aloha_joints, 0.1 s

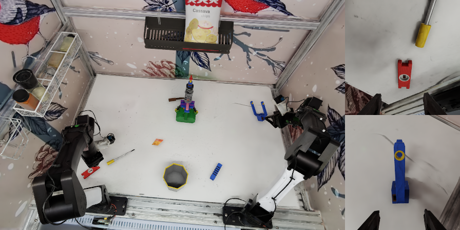R joints -30 123 96 -41 -36 -59, 469 -467 85, 54 37 -76, 58 -82 1, 54. L joints 16 73 47 -65 -9 58, 167 381 87, -9 16 -98, -68 -73 -5, 51. Camera -92 14 935, 53 3 -85, 8 -100 1
[0.280, 1.281, 0.818, -1.135, -0.160, 1.017, 0.57, -0.521, 2.154, 1.676, -0.710, -0.631, -1.028, 0.60]

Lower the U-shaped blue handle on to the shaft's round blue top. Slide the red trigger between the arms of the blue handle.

[0.314, 1.296, 0.787, -1.141, -0.185, 1.085, 0.58, -0.523, 2.153, 1.678, -0.717, -0.639, -1.032, 0.61]
